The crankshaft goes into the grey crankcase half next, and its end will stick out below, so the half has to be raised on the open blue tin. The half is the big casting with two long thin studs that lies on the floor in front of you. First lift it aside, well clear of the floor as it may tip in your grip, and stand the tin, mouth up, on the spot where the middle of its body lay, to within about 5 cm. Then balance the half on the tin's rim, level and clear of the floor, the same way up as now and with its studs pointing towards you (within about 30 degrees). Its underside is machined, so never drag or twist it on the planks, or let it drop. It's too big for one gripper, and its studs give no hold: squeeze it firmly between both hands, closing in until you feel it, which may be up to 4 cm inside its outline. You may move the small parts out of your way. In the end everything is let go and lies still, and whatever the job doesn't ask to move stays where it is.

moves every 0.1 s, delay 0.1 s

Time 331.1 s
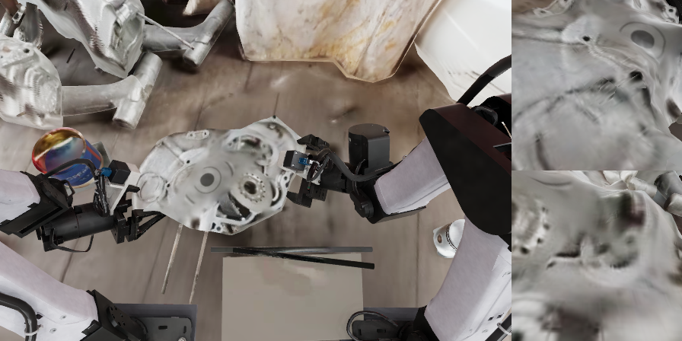C569 R518656312421549536525471593093 L455658293577550539558469424059

R462489470500473520500 L539492481490496473500
R462487470501473519500 L538490483492496473500
R461486469502473519500 L536488486494495473500
R461485470502474518500 L535486488496495472500
R461486469502474516500 L534483490497495471500
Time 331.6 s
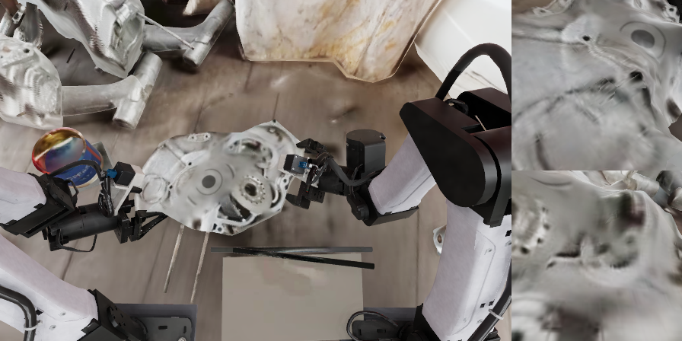C569 R517661312420548536525472593093 L455662293576552538559469425059

R465488468500476514500 L534485486495496472500
R467491467499477513500 L535487482494496473500
R469493467498478513500 L535487481494497474500
R470495467498479512500 L534489480493497475500
R471498467497480511500 L534491479493497476500
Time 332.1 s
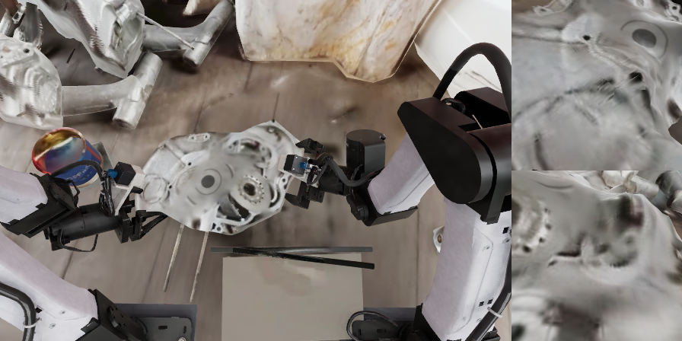C569 R517661312419547536525472593093 L455663293577552538559468425059

R472500467496481510500 L533492478492498477500
R474503467495482510500 L533493477492498478500
R474502468496482510500 L533493477492498478500
R474502468496482510500 L533492477492498478500
R474502468495482509500 L533492477492498478500
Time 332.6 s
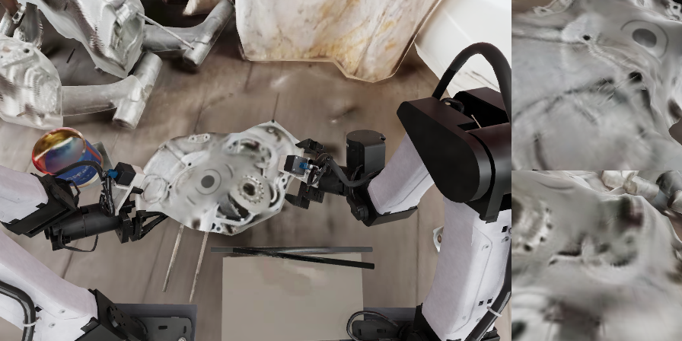C569 R517661312419547536525472593093 L455663293577552538559468426059

R474502468495482509500 L533492477492498479500
R474502468496482509500 L533492477492498478500
R474502468496482509500 L533492478492498478500
R474502468495482509500 L533492478493498478500
R474502468495482509500 L533492478492498478500
R480502475497486507500 L528497479492498482500
R486503482498490505500 L522503482491498485500
R493505488498494503500 L517506481490498487500
R499508494498497501500 L512510480490499490500
R505508500499500499500 L508512481490499493500
R511508506500503498500 L504514481491499495500
R515509510501506496500 L501515482491498497508
R520511513501509495500 L498516482491498498508
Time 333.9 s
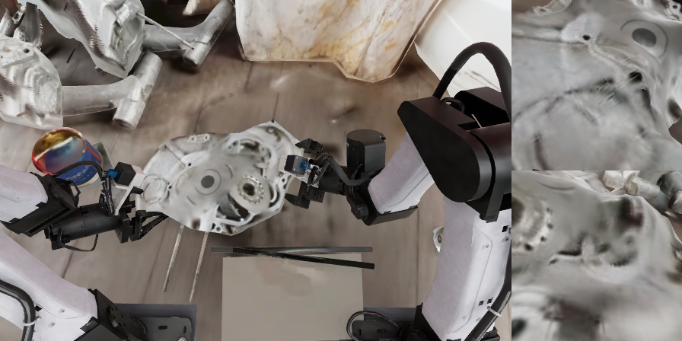C569 R517661312419547535524472593093 L455663293577552537558468425062

R524511513500509495500 L498510481490498498524
R528511511499509495500 L497505481489499499520
R531506509499507495500 L493491481489500502509
R533500509500507495500 L488480484491501507500
R530497511503507495500 L485481487493501509500
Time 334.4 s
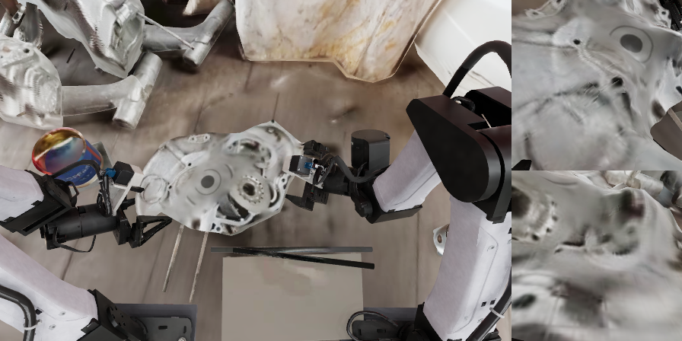C569 R521660311418548532523476594093 L455657291578553534557465425085

R527496510504507496500 L481484491489499512500
R525499505501507495500 L478486493484497513500
R525500505500507495500 L477487495482496513500
R522500507501507495500 L474490496478492513495
R520502507501507495500 L474493494473488513495
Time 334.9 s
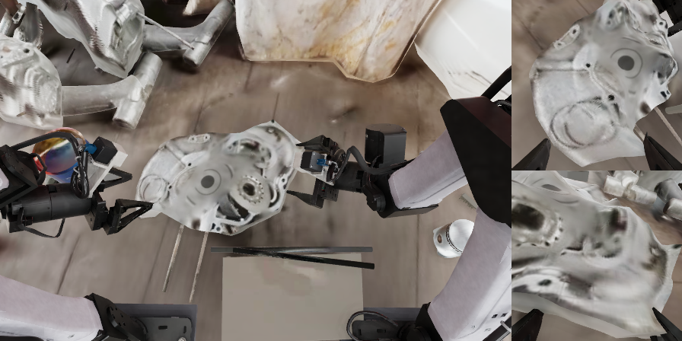C569 R523653310416545531521473594093 L448643295568566533562473427083

R520508506500508495500 L471496494470484513493
R520511508500508494500 L469497495469481513500
R521513509499509494500 L468501493469478511494
R520513510499509494500 L467503492469476511500
R520512511500510494500 L467504491470475511494
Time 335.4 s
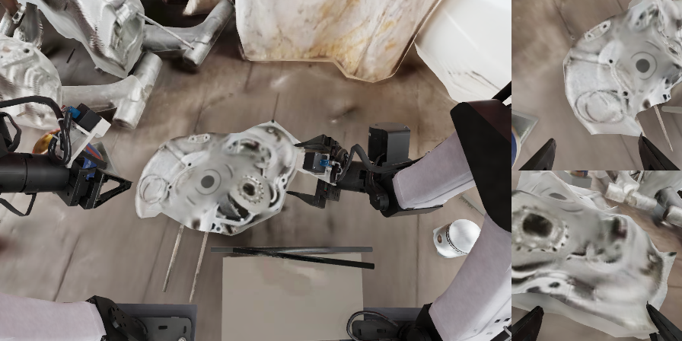C569 R523652309415544530519473594093 L439634299552581527578468446073

R520513511500510494500 L467504492472475511500
R520513511499510494500 L467504491473474510494
R520513512499510494500 L466505491474473510500
R520513512499510494500 L466507491474472510495
R521513512499510494500 L466508491475471510500
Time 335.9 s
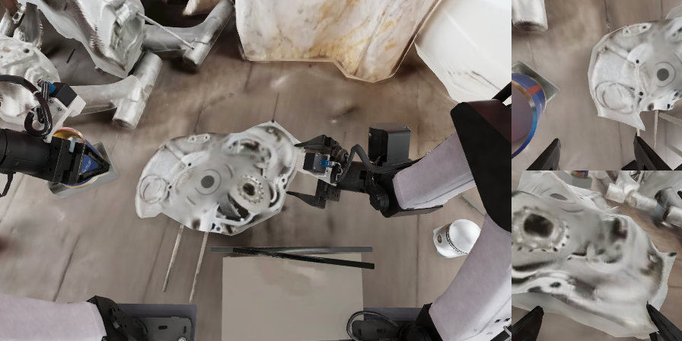C569 R523652309415544530519473594093 L431628301536590523592469476065

R520513512499510494500 L465511490475470510494
R520513512499510494500 L465514489475470509500
R521513512499510494500 L465517488475469508495
R520513512499510494500 L465520488476469508500
R520513512500510494500 L466521488477469508495
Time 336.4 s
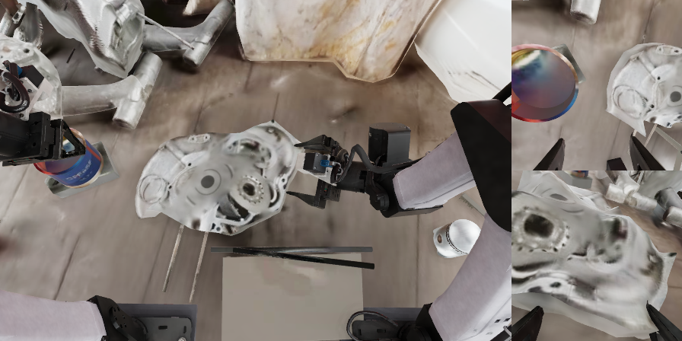C569 R523652309415544530519473594093 L422624304521596519597477510057

R520513512499510494500 L465522488477468508500
R520513512499510494500 L465524487478468507495
R520513512499510493500 L465525487479468507500
R520513512499510493500 L465528485480467507500
R520513512500510494500 L465529485480467507500
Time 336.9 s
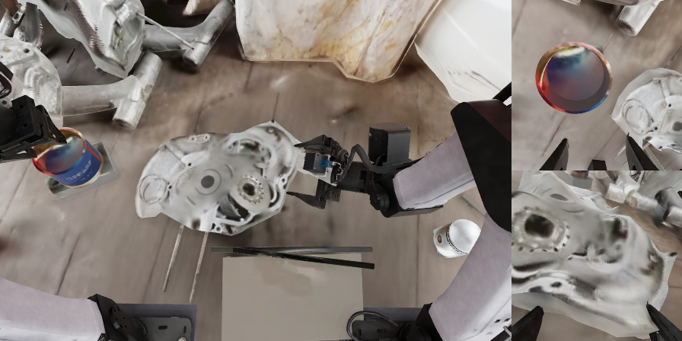C569 R523652308415544529519474595093 L414624306510598514589485542051

R520513513500510494500 L465532483481467506495
R520513513500510494500 L466533483482469506495
R520514512500510493500 L470532482484473505500
R520514512499510493500 L471531482485477504500
R520514512500510494500 L472531481486480504500
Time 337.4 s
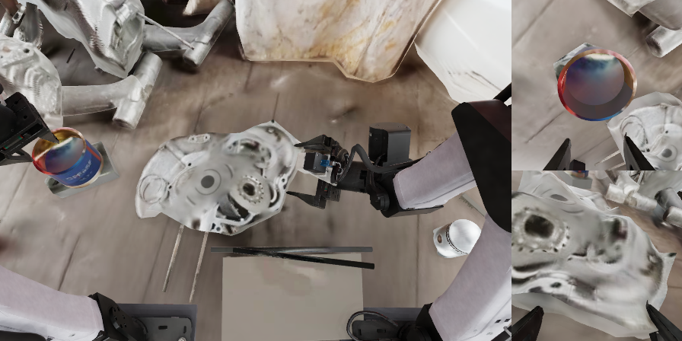C569 R523652309415544529519473594093 L410628307505599509575490566047

R520513512500510494500 L473532481487482503500
R521514512499510493500 L474532480487483503500
R520514511499510493500 L476533478486483502500
R520514512499510493500 L477534477485484502500
R520513513500510494500 L479533477485486502500
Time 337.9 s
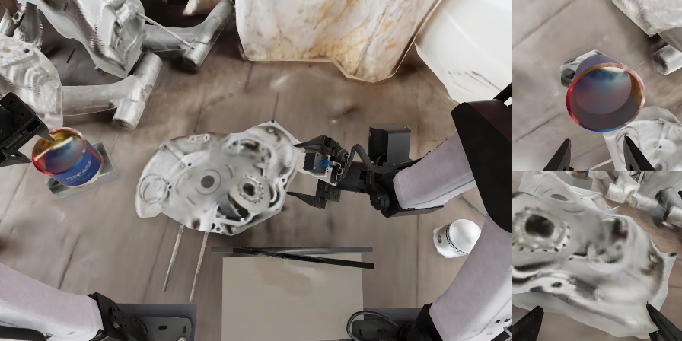C569 R523652308415544529519474595093 L407630308503600510565491575047

R520513513500510494500 L480530477486489502500
R520513513500510494500 L481528477486491502500
R520513513500510494500 L482528477486492502500
R520513513500510494500 L482527477487493502500
R520513513500510494500 L482527477487493502500
